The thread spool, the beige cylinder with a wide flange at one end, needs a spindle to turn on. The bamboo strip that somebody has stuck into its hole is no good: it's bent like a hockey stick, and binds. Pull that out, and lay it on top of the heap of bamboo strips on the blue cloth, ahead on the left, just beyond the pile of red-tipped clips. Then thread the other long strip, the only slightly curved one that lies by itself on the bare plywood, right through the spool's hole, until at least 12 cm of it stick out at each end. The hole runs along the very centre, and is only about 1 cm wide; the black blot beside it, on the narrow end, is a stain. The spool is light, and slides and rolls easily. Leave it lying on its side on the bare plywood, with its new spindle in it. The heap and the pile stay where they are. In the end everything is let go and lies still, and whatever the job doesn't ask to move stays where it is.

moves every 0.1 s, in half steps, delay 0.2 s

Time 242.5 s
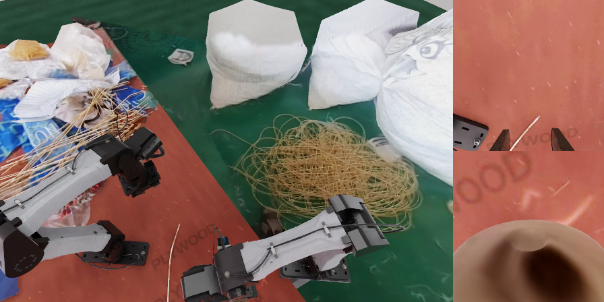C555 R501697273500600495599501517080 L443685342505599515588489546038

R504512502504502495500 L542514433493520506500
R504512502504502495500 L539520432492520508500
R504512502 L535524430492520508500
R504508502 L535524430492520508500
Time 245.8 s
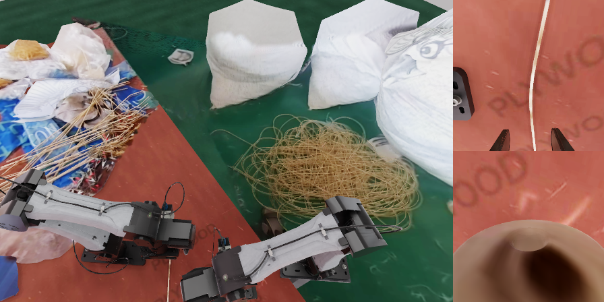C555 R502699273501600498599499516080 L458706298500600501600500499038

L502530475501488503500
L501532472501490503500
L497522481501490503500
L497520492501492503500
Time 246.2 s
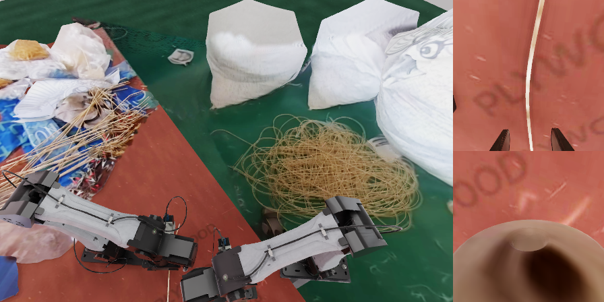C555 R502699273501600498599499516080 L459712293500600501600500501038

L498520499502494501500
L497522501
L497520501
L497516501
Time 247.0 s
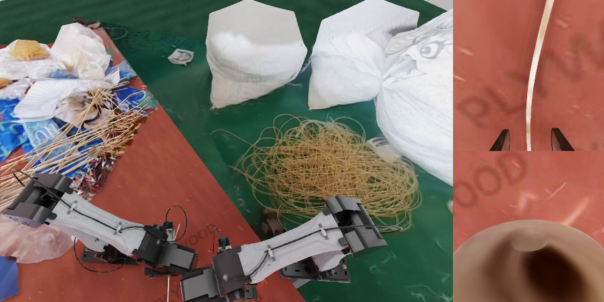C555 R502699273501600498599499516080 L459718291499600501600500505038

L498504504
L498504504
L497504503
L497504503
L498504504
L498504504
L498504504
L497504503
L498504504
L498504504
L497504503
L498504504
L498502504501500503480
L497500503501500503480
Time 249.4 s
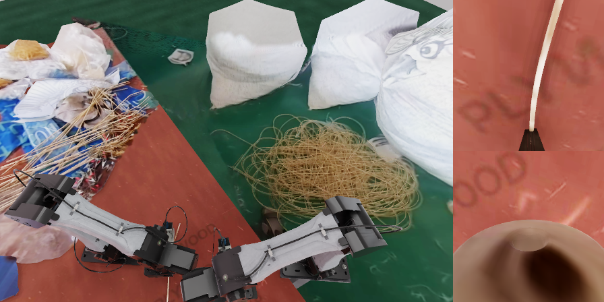C555 R502699273501600498599499516080 L456719292495600502600504506002

R498500499 L527444567498502484499
R498500499 L522454573499506487499
R497502501 L519462581500508489499
L519466587500508489499
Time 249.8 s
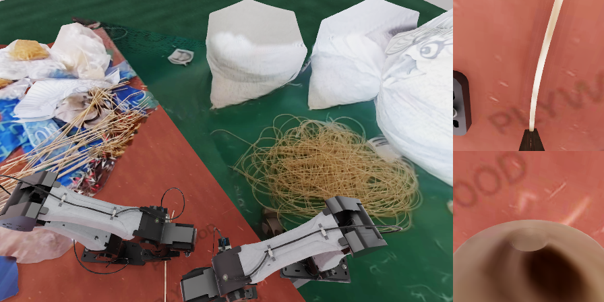C555 R502699273501600498599499516080 L455713301494600501599506512002

L518468589500510489499
L515470590502510490499
L512472591503512493499
L510472592503512493499
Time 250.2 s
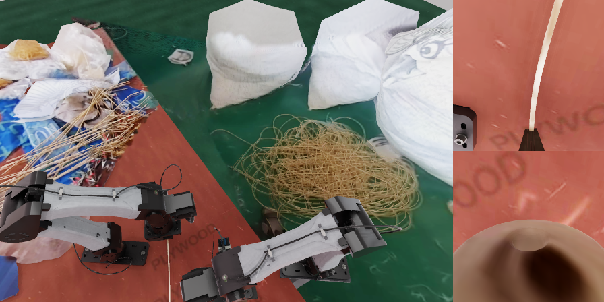C555 R502699273502600498599499516080 L455710315496600499598504517002

L511470594503510493499
L510470596503510493499
L509472598505508493499
R497500501 L507472597504508495499
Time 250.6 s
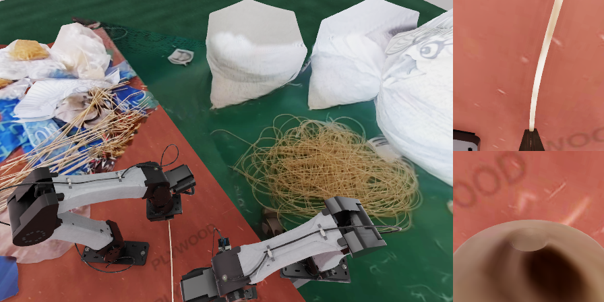C555 R502699273502600498599499516080 L455708329497600499598503519002

L507472599504508495499
L508474571505508493499
L506476570505508493499
R498498499 L504474580504504495499
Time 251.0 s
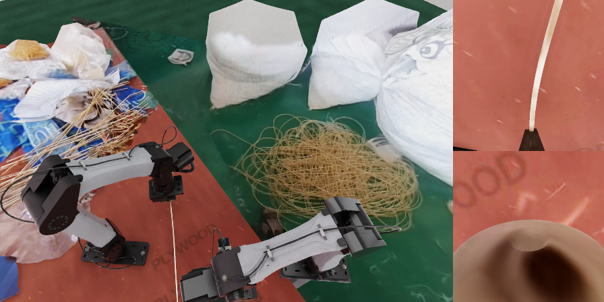C555 R502699273502600498599498516080 L454707343497600498598503520002

L505472598504502495499
L505476572506504496499
R496498500 L503476571507504494499
R496498500 L501474581506502496499
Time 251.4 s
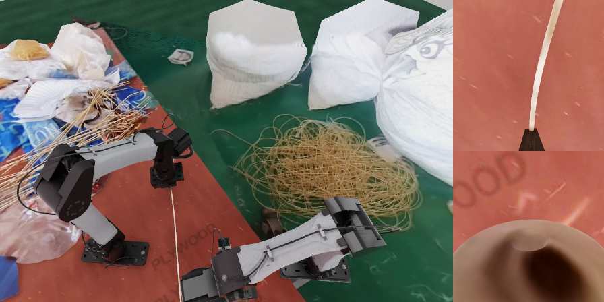C555 R502699273502600498599498516080 L454706354498600497598503521002

R496498498 L500472600506500496499
R496498498 L501472603506500496499
R496498498 L499472602506500496499
R496498500 L498472604506500496499
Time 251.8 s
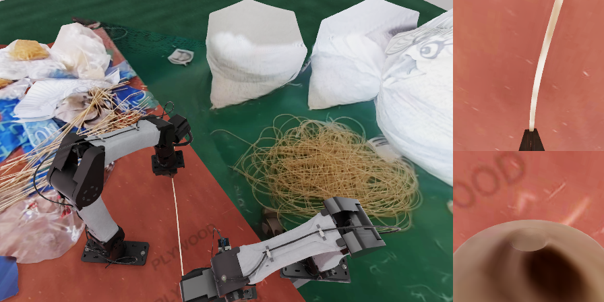C555 R502699273502600498599498516080 L453704366498600497597503523002

R485498500499496502500 L506472596506500496499
R478500499499494502500 L515472585506500496499
R476500500499492502500 L519472572506500496499
R479500502 L513476554508500497499
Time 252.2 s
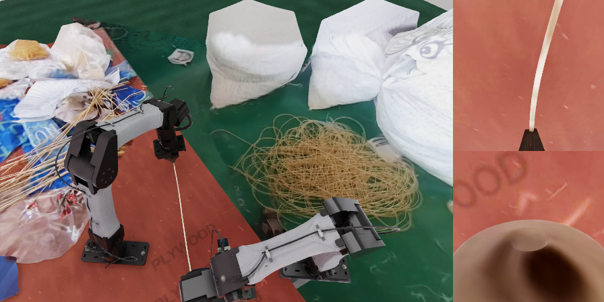C555 R501700273503600498598498517080 L454703380498600497597503526002

R473500501499494502500 L518478534508500497499
R471500502499494502500 L521478518506500496499
R468500503499494502500 L525480513505500498499
R474500504499494502500 L526480509
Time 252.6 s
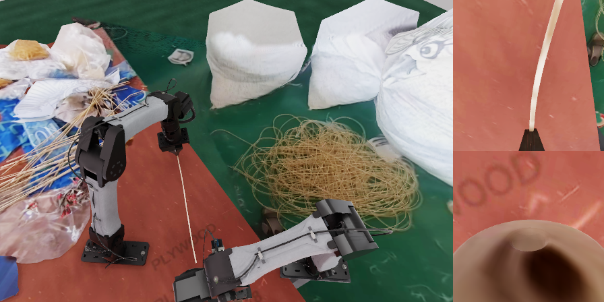C555 R498700273503600498598497521080 L456701386498600498597502526002

R477500503 L529482508
R477500503499496502500 L526480509506500496499
R477500503499496502500 L524480510506498496499
R477500503 L525480509505498498499
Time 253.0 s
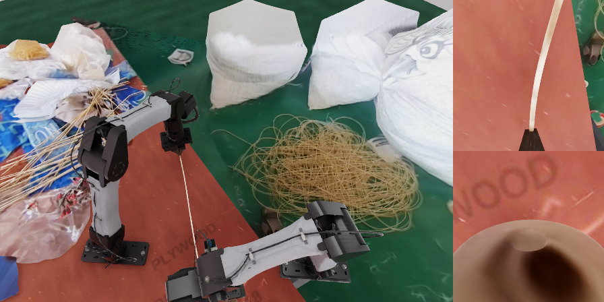C555 R495701273503600498597497524080 L459701385498600498597502525002

R484498502 L522482510
R490498502 L517484512505498498499
R492498503 L510484513506498496499
R494498504 L509484515506498496499
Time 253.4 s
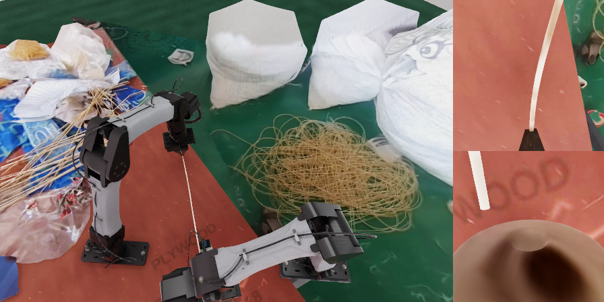C555 R492701273503600498597497526080 L461700385498600498597502525002

R495498502 L507484514
R495498502 L508484512
R495498502 L508486512
R496498500 L505490509
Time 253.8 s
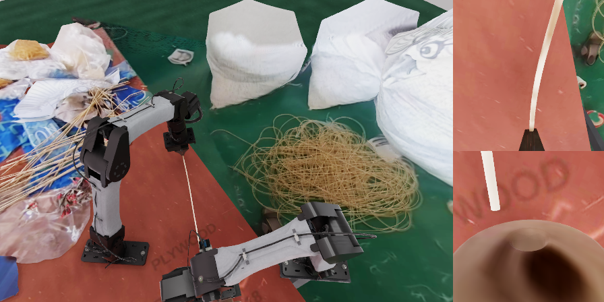C555 R492701273503600498597497526080 L461700385499600498597502526002

L503494503
hold
hold
hold
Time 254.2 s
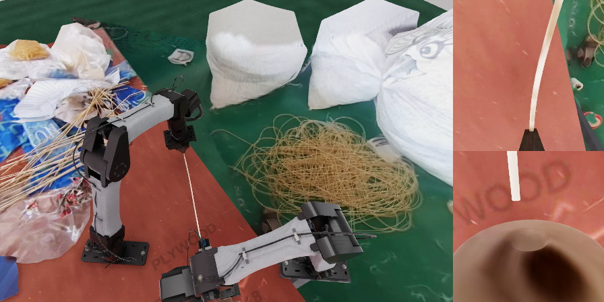C555 R492701274503600498597498525080 L462699387500600500596500526002

R496498505
R492496508
R488496512
R494498508
R498500510
R499500513
R500498511
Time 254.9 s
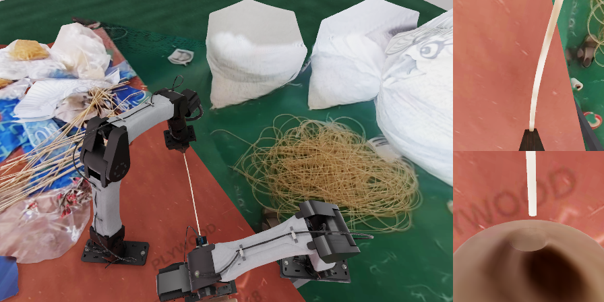C555 R489700275502600498597499525080 L462699387500600500596500526002

R501498507
hold
R504500502
R504500502
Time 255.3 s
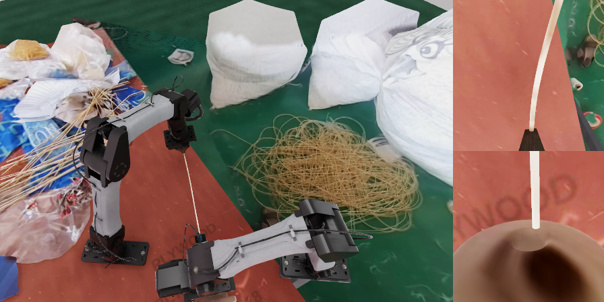C555 R489700276501600498597499525080 L462699387500600500596500526002

R504500502
R504500502
R504500500
hold
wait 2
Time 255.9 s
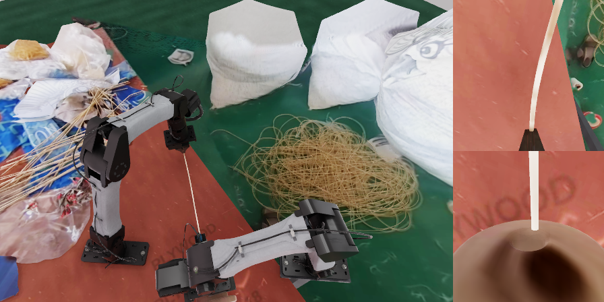C555 R489700277502600498597499525080 L462699387500600500596500526002

R504498502
R505496504
R501496512
R497496516
R496496518
R495496517
R495496517
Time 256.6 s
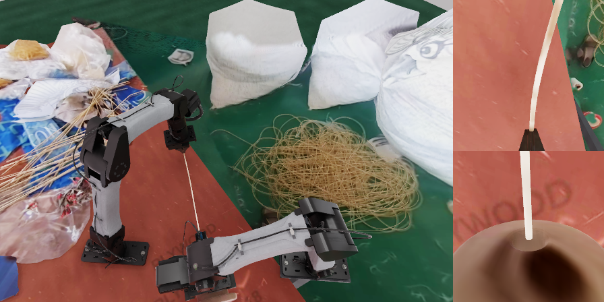C555 R489700278503600498597498525080 L462699387500600500596500526002

R495496517
R497496512
R498498505
hold
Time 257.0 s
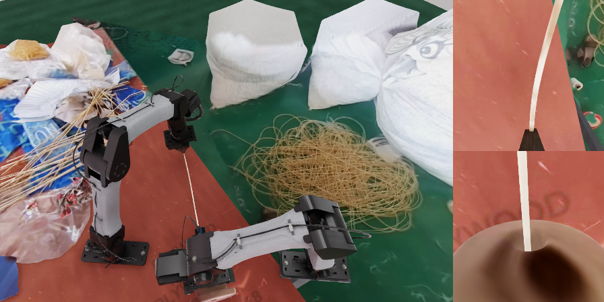C555 R489700281502600498597498525080 L462699387500600500596500526002

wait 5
L505500485
L507500468
L512502442
L513504421
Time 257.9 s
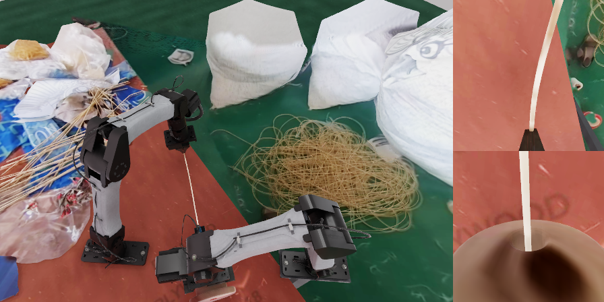C555 R488700282502600498597498525080 L463699386500600500597500526002

R500500500499498502500 L516506413
L516510409
L507512433
R502504501496500498500 L505518434495496502499
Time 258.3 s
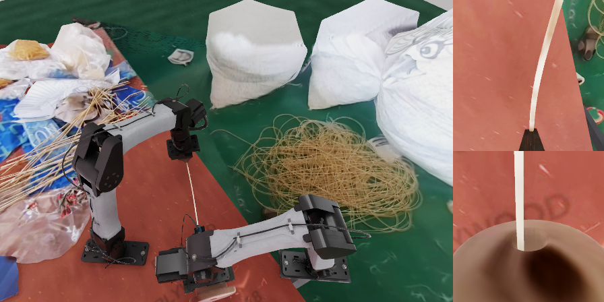C555 R488700282502600498597498526080 L467698374500600500597500524002

R503508499495500498500 L505526428493496501499
R503508499 L503524438493496501499
R503514497493498497500 L507526435494496499499
R503520499491498496500 L506532431494496499499
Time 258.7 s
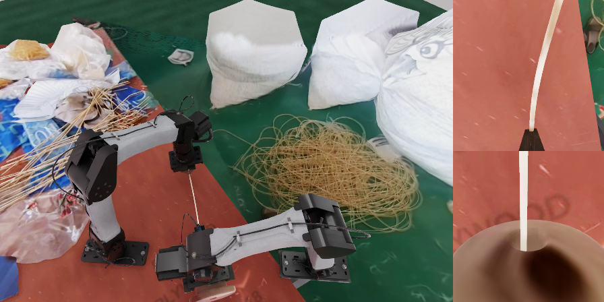C555 R488700282503600496597499526080 L469700364500600499597501524002

R503520497493500497500 L503528438493496501499
R507526499493500495500 L502530435493496501499
R512532497491498492500 L504534432493494501499
R511528500492498492500 L500530441495494502499
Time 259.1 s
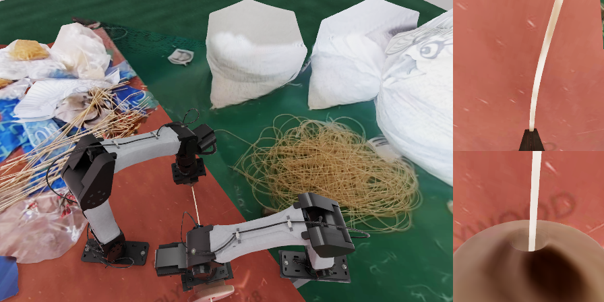C555 R487700281502600492597501526080 L472703354501600496597500524002

R512530499492498492500 L502530435495494502499
R511532496490498493500 L503532429493494501499
R510528498492498494500 L500528441495494502499
R512528499492498494500 L500528436492492503499
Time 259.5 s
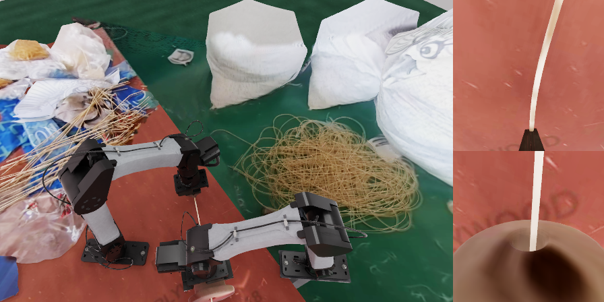C555 R488702281503599488597500525080 L475707345502600493597500523002

R511530496491498492500 L501528433495492502499
R510528498492498492500 L500524441495494502499
R507526499493498495500 L496520444495494502499
R509522500493498495500 L494518449495492502499
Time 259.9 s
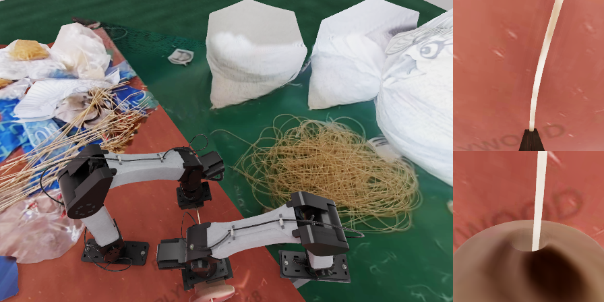C555 R488704281504599484597500525080 L477709336502599490597500523002

R510524498493498495500 L496518450495494502499
R510522498495498496500 L495516456497494503499
R510520498496498494500 L491516470497494503499
R510520498498498495500 L490514474497494503499
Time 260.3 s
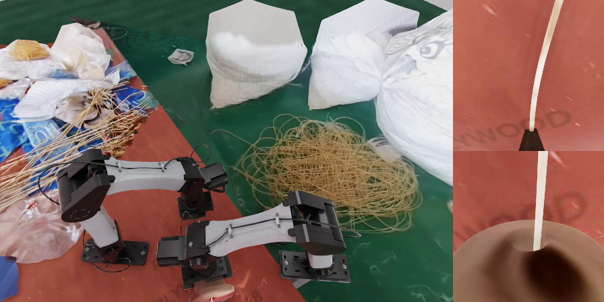C555 R488706281505598481597500525080 L479711327503599488597500523002

R509518500 L491514476497494503499
R509518500 L492512474
R509518500497498497500 L492512474
R506516501 L492512474
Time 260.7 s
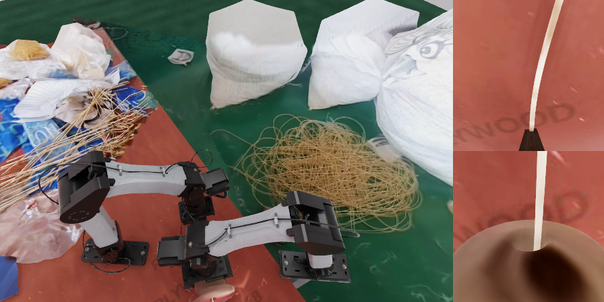C555 R488707281505598480597500526080 L480711324502599487597501524002

R507514499 L491510476
R507514499 L489510480
R507512499 L489512486
R507512499 L487512490
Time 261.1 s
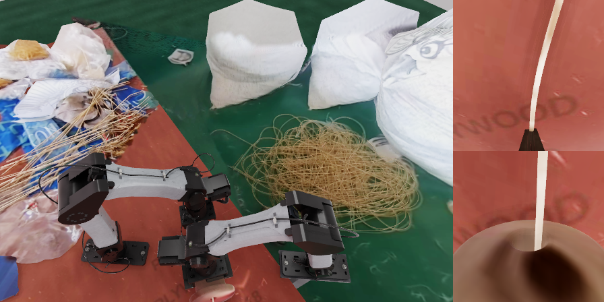C555 R488707281506598479597500526080 L480712321502599487597501524002

R507510499 L486510492
R505508498 L485510494
R505504498 L485510494
L485510494
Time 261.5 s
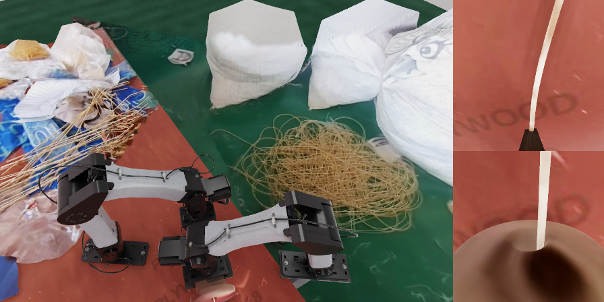C555 R488708281506598479596500527080 L481712320502599487597501525002

L487508494
L493506497
L496504498
hold
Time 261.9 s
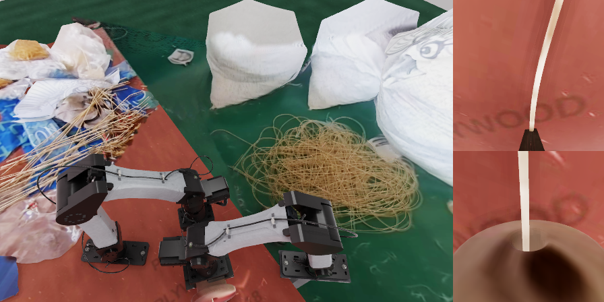C555 R489709281507597478596499527080 L479713319502599487597502526002

hold
hold
R500500500498500499514 L500500500500500500535
R500500500500500500512 L500500500500500500535
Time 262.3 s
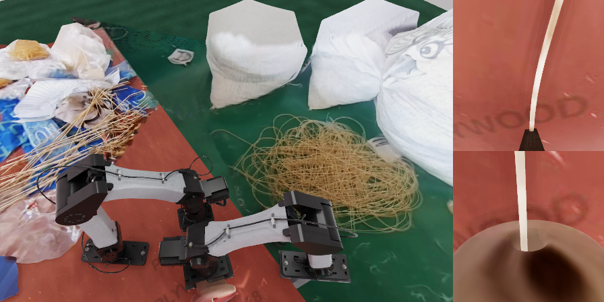C555 R489709281507597478596499527080 L479713319502599487596502526002

R500500500500502500508 L500500500500500500519
hold
hold
hold
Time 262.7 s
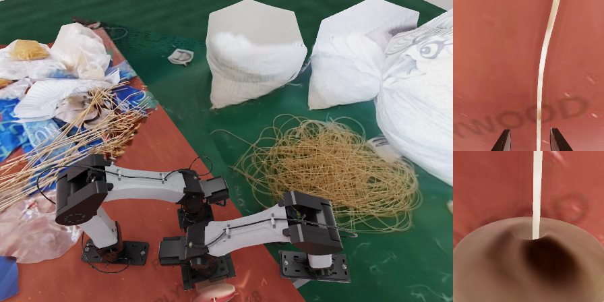C555 R489709281507597478596499527091 L479713319502599486596502526036

R497486503 L499484506
R495472507 L496470514
R490458509 L499454522
R478446510 L509444528502502495500
R475430513501500507500 L513430545504502491500
R478418514500498509500 L509420554504502491500
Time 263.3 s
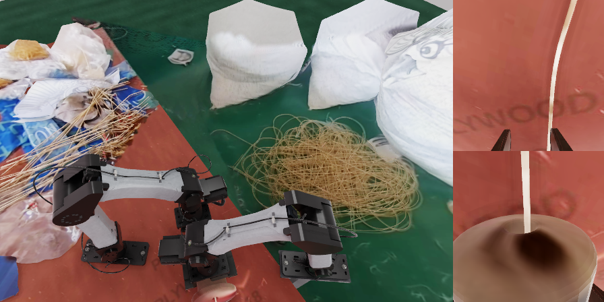C555 R490707281510597478597496526091 L476710319499599485596505526036

R478400516507498514500 L504404570508502492540
R478386516514496517500 L502392580514504493540
R478380514521496522500 L501394581522506494535
R479382517527498527500 L499402581526508496517
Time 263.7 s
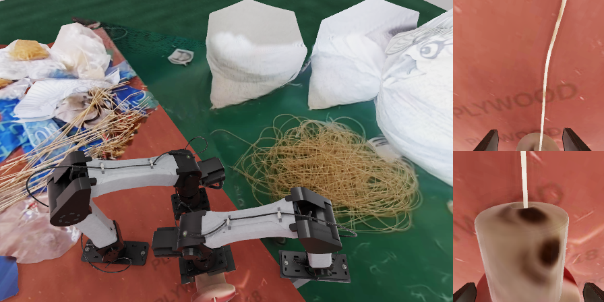C555 R489696283512597478597493525091 L475698326499599485596506528066

R485414513523498523500 L500436559521506498508
R490444509517500516500 L501464542514506498500
R494466508510502511500 L499484526509504500500
R496472505509500510500 L499486522506502501500
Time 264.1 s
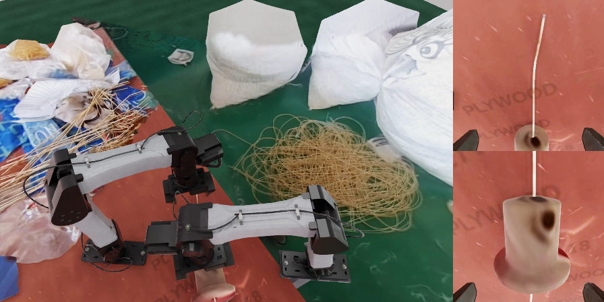C555 R487683285505599486597498526091 L475685334501600493596501527092

R495472502507500510500 L500486520506502501500
R495472502507500510500 L502486521507500499500
R495474502505500509500 L504492517
R497480503503500508500 L500498509
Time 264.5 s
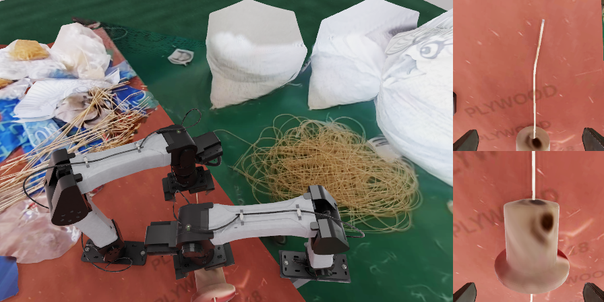C555 R487683285505599488597498526091 L475684335500600494597501526092

R499488502 L502498505
hold
hold
hold
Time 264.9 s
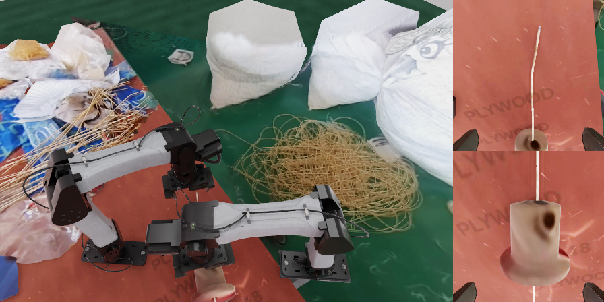C555 R486680286501600491597502526091 L475683337501600497597500526092

hold
hold
hold
hold
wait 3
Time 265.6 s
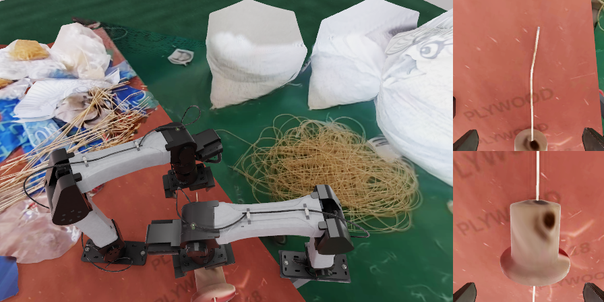C555 R486679286501600491597502526091 L475683338501600497597500526092

hold
hold
hold
hold
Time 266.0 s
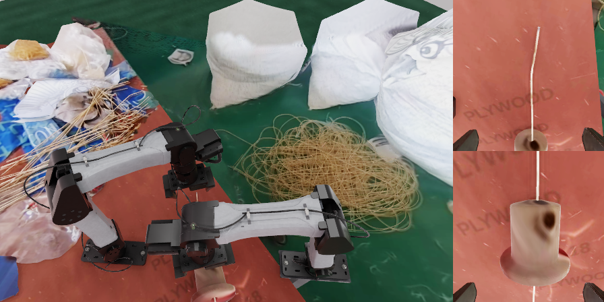C555 R486679286501600491597502526091 L475683338501600497597500526092

hold
hold
hold
hold
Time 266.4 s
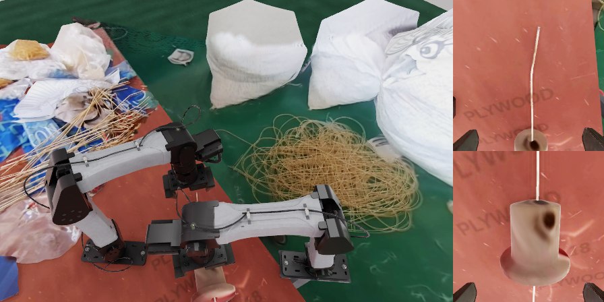C555 R486679286501600491597502526091 L475683338501600497597500526092

hold
hold
hold
hold
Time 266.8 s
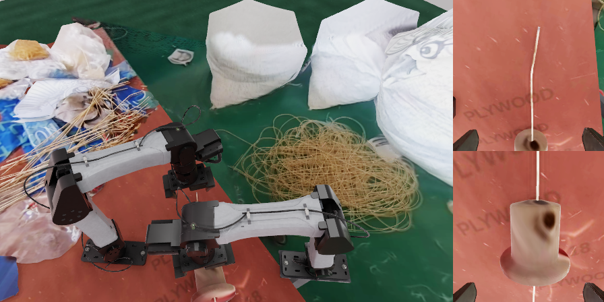C555 R486679286501600491597502526091 L475683338501600497597500526092

done
